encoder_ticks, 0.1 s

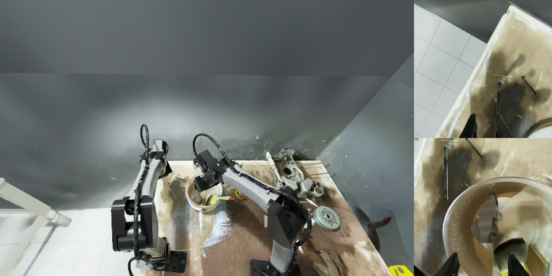R joints 46 109 89 -50 -9 13, 285 103 128, 13 35 -93, 59 -78 -22, 49. L joints 9 88 67 -53 -9 -26, 321 311 131, 26 21 -94, 60 -80 -1, 21. Camera -79 66 854, 68 4 -73, 9 -100 3
2570,3283,3061,1476,1946,2193,49,2155,3045,2812,1450,1940,1748,21

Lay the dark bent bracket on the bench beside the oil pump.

2578,3311,3038,1509,1950,2206,48,2162,3026,2841,1418,1944,1766,21
